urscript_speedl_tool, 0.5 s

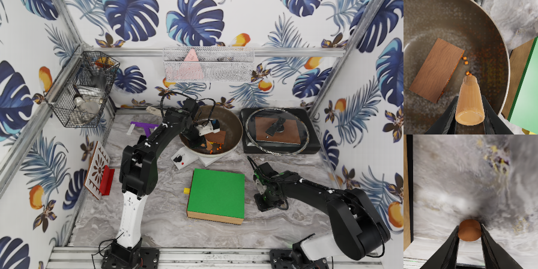R 267 885 320, -2 100 2, 96 2 28, 34. L 14 763 559, 48 87 13, 27 -1 -96, 34. Camera 902, 1 78 62, 100 -1 0

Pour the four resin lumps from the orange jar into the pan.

speedl(in_tool([0.001, -0.001, 0.000, 0.00, 0.00, 0.01]), a=5) # right
rq_move(255) # right
speedl(in_tool([0.001, 0.002, 0.000, -0.01, 0.00, 0.01]), a=5) # left
rq_move(255) # left
